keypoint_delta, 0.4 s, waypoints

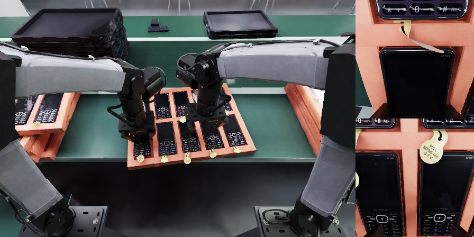R 79 480 335, 1 100 -1, 99 -1 16, 71. L -122 507 315, 0 100 -5, 99 0 13, 55. Camera 548, -1 79 61, 100 1 0

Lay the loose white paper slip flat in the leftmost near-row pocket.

R500500500495500500504500501 L501506499490500506511501507
